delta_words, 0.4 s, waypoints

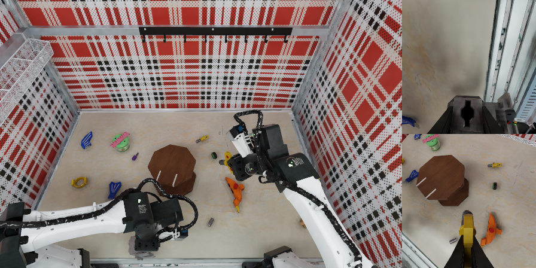R 98 610 388, -48 72 49, 82 17 55, 8. L -149 772 210, -4 100 4, 3 4 -100, 31. Camera 876, 0 77 64, 100 -1 0

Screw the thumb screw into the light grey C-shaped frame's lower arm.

R left 23 down 1 near 33 tipaway 27 ccw 30 tipright 10 close 8 L left 15 up 28 near 20 tipnear 12 ccw 39 tipright 6 close 31
